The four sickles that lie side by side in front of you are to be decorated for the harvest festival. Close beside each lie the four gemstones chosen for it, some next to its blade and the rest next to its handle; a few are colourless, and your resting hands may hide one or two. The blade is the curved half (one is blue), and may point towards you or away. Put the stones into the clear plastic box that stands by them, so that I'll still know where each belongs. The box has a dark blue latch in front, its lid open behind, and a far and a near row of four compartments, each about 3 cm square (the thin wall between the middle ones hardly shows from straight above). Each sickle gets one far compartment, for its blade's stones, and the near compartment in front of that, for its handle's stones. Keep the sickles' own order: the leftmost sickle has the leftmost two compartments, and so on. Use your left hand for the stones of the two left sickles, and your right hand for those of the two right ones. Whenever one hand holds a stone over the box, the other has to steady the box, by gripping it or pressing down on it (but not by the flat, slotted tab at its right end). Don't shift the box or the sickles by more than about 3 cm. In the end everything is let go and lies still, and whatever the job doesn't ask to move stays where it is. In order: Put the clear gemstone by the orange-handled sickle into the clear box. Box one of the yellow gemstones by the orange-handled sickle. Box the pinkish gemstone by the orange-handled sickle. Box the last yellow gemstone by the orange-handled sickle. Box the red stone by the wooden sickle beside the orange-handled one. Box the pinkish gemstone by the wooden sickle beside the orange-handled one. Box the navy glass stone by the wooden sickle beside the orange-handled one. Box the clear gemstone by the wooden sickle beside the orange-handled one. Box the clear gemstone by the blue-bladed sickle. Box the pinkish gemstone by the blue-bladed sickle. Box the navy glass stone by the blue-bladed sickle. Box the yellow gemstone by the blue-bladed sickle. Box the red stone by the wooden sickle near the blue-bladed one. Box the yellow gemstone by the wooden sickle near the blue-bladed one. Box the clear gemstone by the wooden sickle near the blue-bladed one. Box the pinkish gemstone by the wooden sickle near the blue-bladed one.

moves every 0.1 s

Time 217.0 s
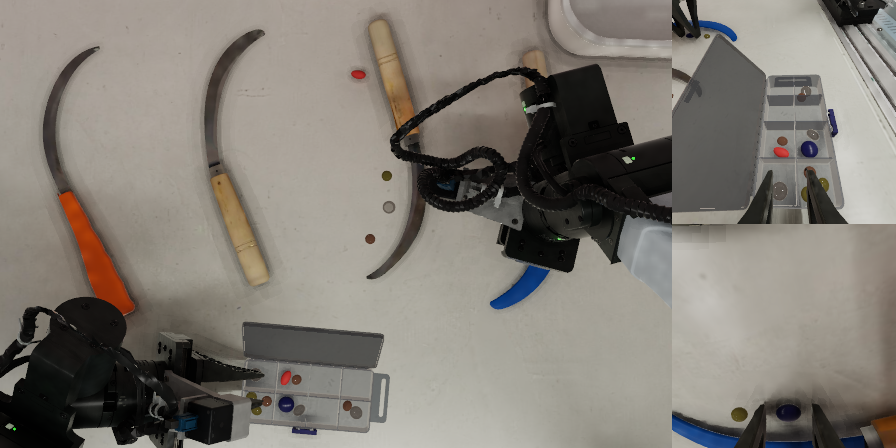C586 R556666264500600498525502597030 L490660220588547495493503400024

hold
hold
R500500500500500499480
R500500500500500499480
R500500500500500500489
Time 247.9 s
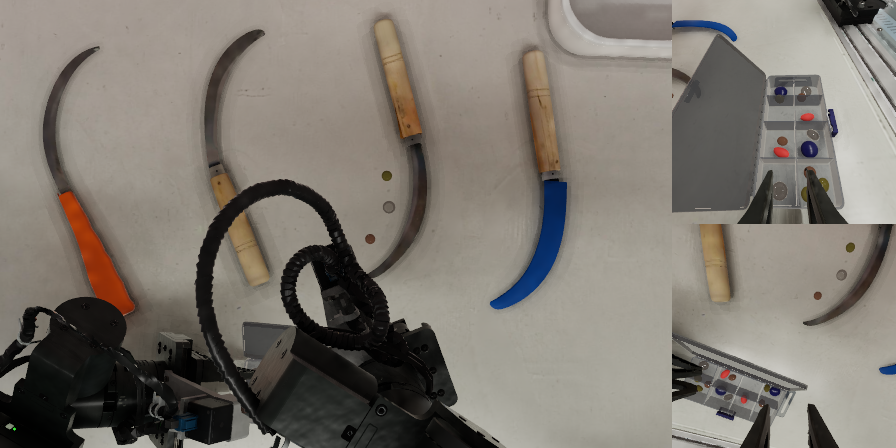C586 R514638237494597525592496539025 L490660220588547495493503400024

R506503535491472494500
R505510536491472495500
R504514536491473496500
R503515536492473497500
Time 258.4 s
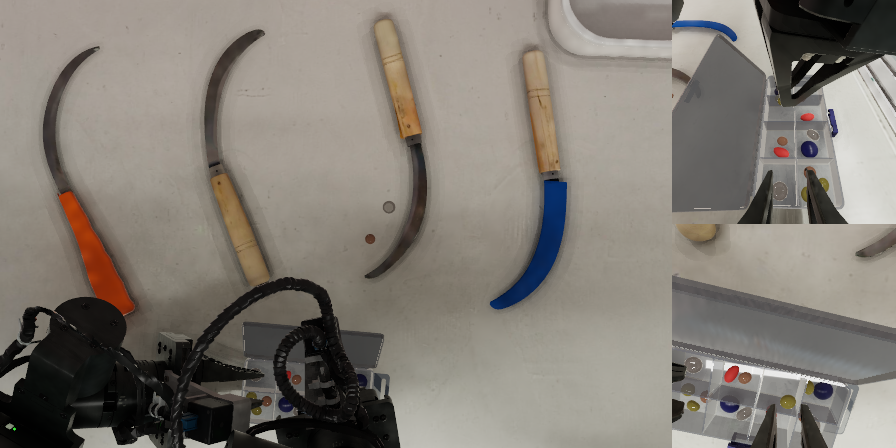C586 R507659221496596528598499518016 L490660220588547495493503400024

R500500500500500500512
hold
hold
hold
R504487500
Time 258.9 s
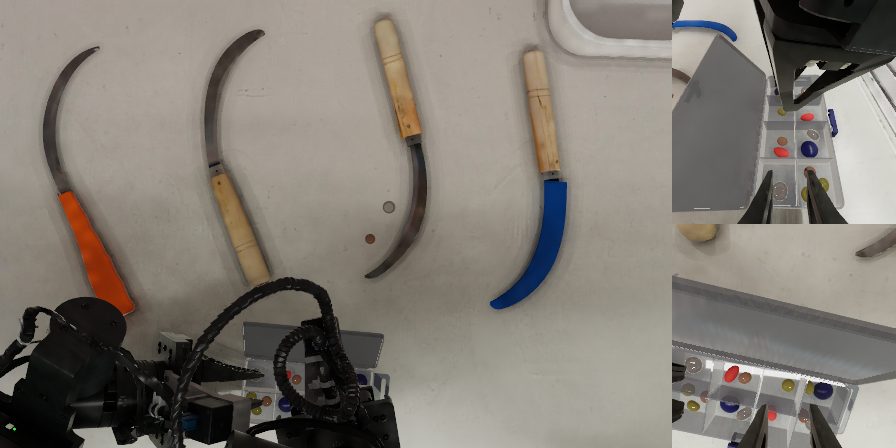C586 R507659221496596528598499518027 L490660220588547495493503400024

R507475500
R509466507499496499500
R508464515498493498500
R509463527496487496500
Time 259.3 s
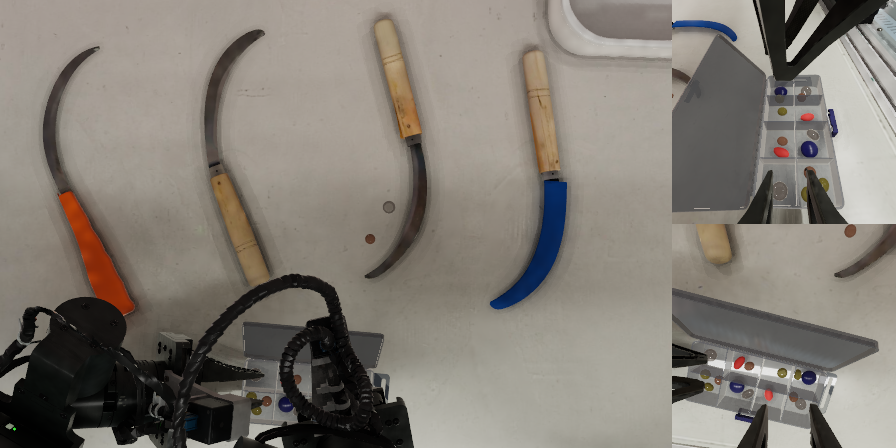C586 R509649224494596529598499521027 L490660220588547495493503400024

R513463534494482495500
R515470535493478494500
R514476532493475494500
R513489530492473494500
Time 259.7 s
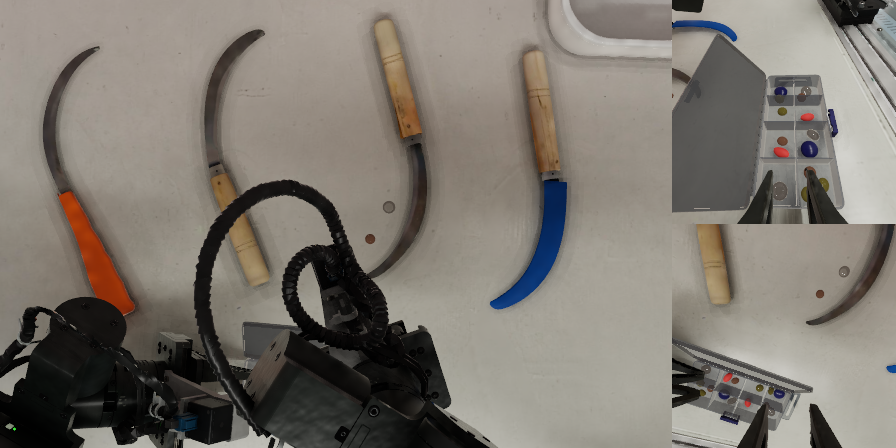C586 R513639237494597525593497536027 L490660220588547495493503400024

R511499531492472494500
R510511532491472493500
R509518532491472494500
R507521532491472495500
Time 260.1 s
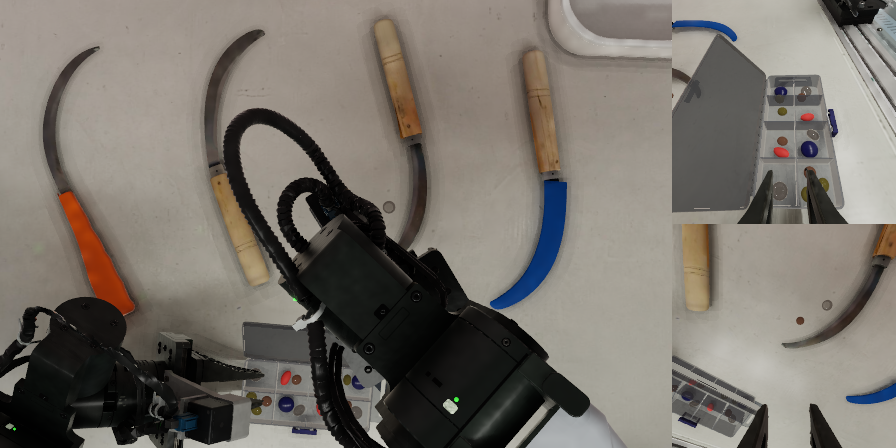C586 R518641248496598518583494555027 L490660220588547495493503400024

R506522532492472496500
R504524532492472497500
R504526531492473498500
R503528529492473498500
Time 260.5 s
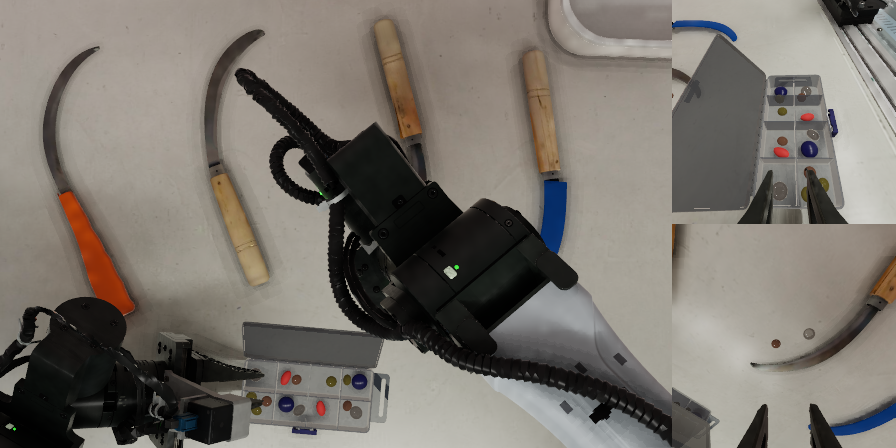C586 R521647259498599511568493573027 L490660220588547495493503400024

R503528526492474498500
R501527520492474498500
R500526515492474498500
R500524510492475499500
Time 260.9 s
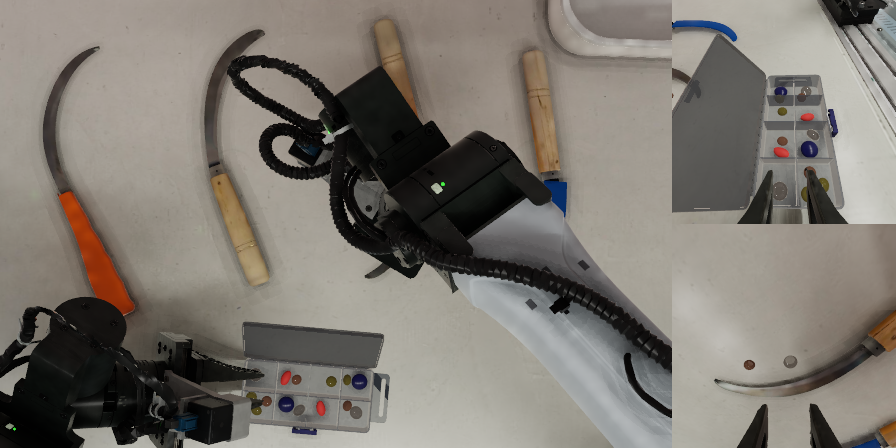C586 R522655266500600506549494587027 L490660220588547495493503400024

R500523507491475499500
R500521504492480499500
R499520502492485499500
R499518499493490500500
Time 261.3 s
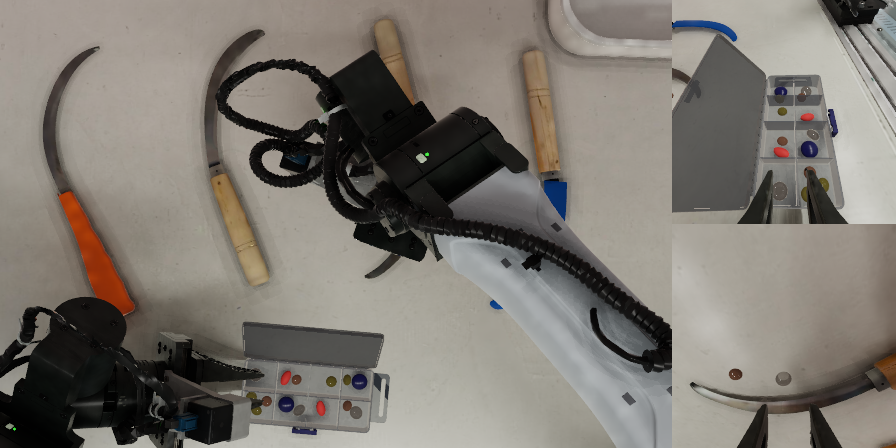C586 R522659268503600503532497595027 L490660220588547495493503400024

R499516499494494501500
R500513499495497502500
R500511499496498502500
R500511499495499502500
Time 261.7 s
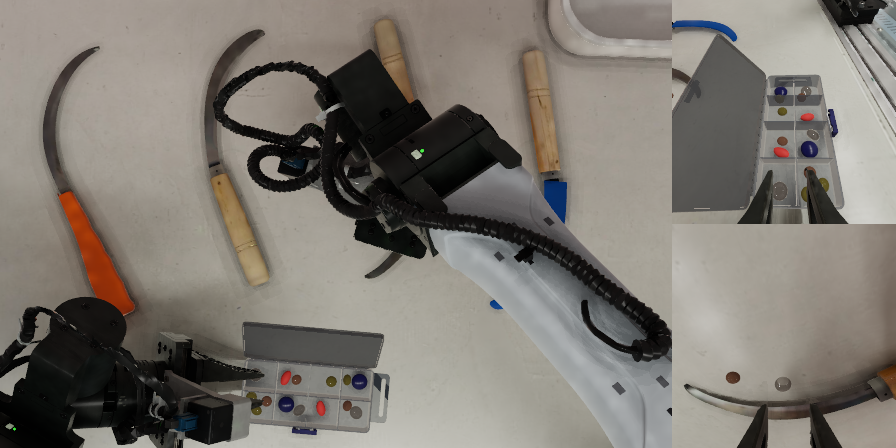C586 R522660268503600502528497596027 L490660220588547495493503400024

R500512498495500502500
R500512497495500502500
R500512497495500502500
R500514497495500501500
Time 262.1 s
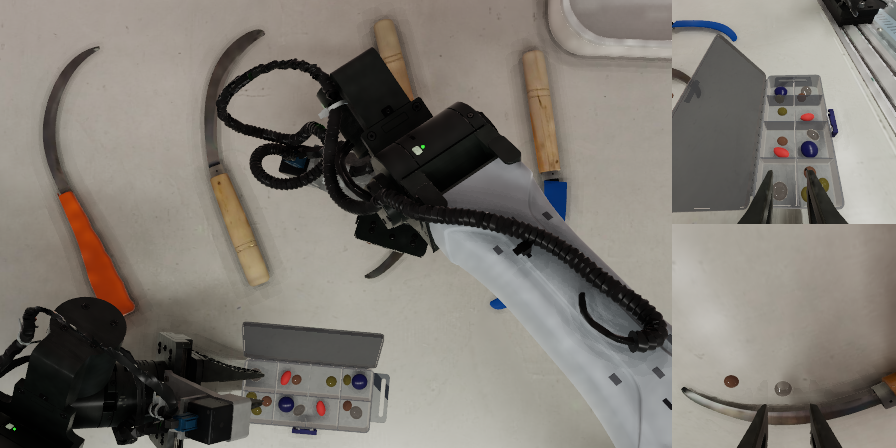C586 R522661268502600501528499596027 L490660220588547495493503400024

R500513498497500501500
R499511498
R499508499
R500507498
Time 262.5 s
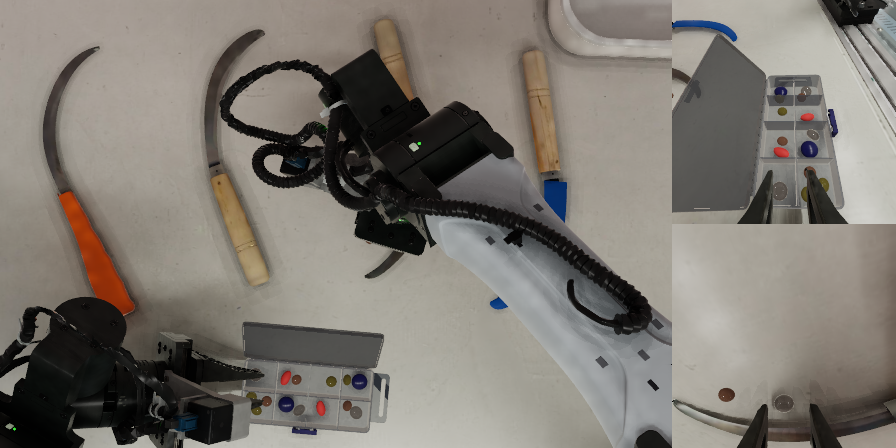C586 R522665268501600499529500596027 L490660220588547495493503400024

R500505498
R501504497
R501504497
R501504497
R501504496
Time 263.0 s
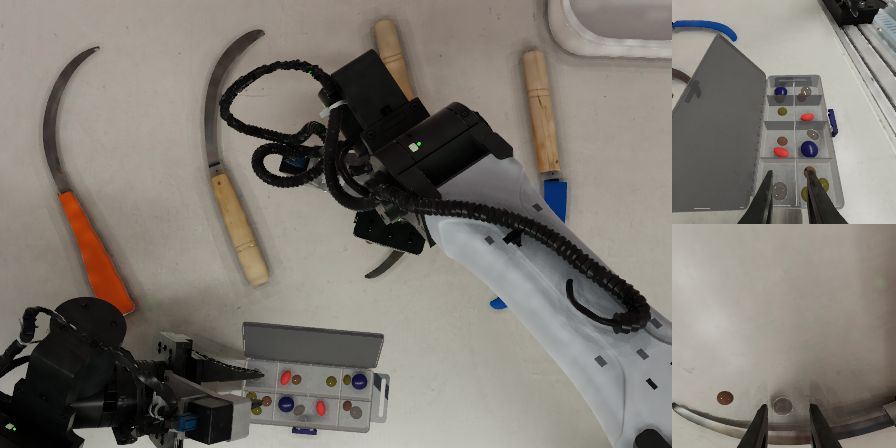C586 R522665268501600499528500596027 L490660220588547495493503400024

R501504497
R501503497
hold
hold
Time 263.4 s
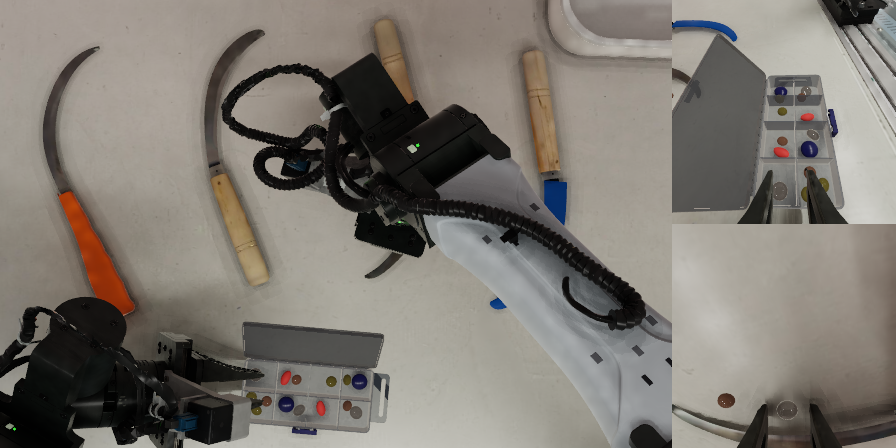C586 R522666268501600498528501596027 L490660220588547495493503400024

hold
hold
R500499500500500500481
R500499500500500500481
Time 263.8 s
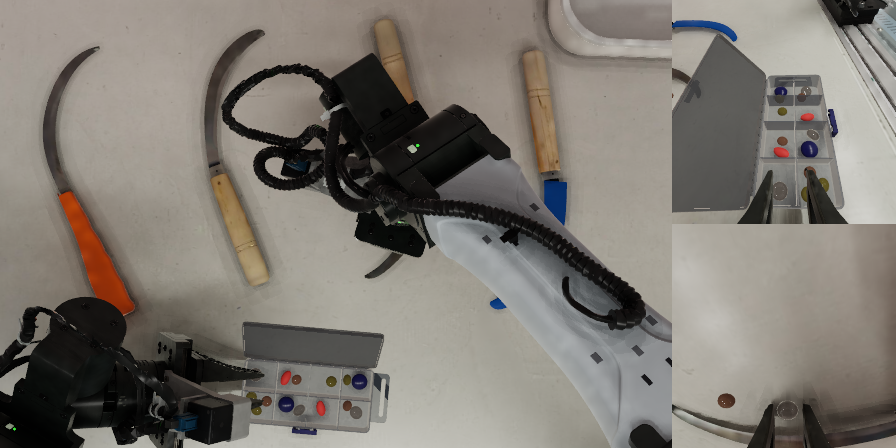C586 R522666268501600498528501596015 L490660220588547495493503400024

R500499500500500500490
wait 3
R500494500500501500505
R499488499500503500500
R497475494502508502500
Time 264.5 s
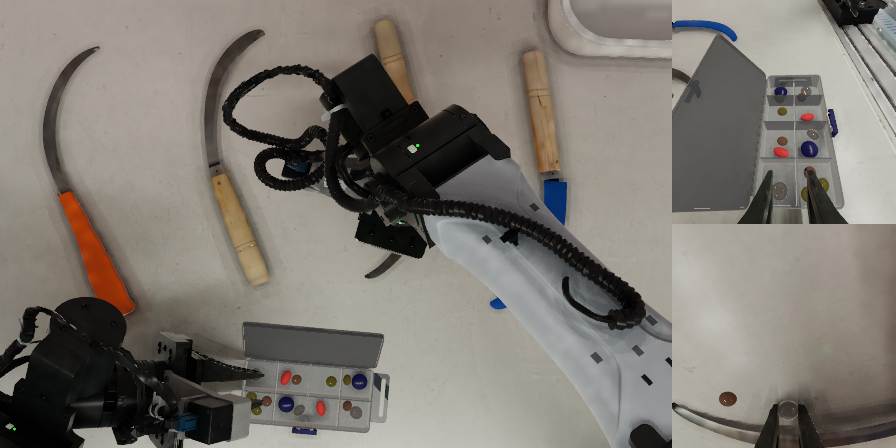C586 R522666267502600498529502596012 L490660220588547495493503400024

R494462490504513503500
R489449481506517504500
R485441470506518505500
R482446461506518505500
